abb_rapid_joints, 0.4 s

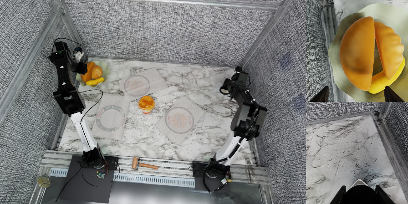R joints -14 115 80 -9 0 0, 527 -444 99, 71 -19 -68, -25 -97 0, 39. L joints 25 140 141 -68 11 30, 523 512 138, 44 -1 -90, -14 -99 -6, 73. Camera -139 26 983, 48 1 -87, 7 -100 2
T_ROB_R: MoveAbsJ [-14.1,115.1,80.4,-8.8,0.3,0.0], vmax, fine, tool0;
T_ROB_R: g_MoveTo 39.2;
T_ROB_L: MoveAbsJ [25.0,139.6,141.3,-67.8,10.7,30.5], vmax, fine, tool0;
T_ROB_L: g_MoveTo 73.1;

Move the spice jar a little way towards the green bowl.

T_ROB_R: MoveAbsJ [-10.5,111.7,85.3,-18.3,0.4,-0.2], vmax, fine, tool0;
T_ROB_R: g_MoveTo 0.0;
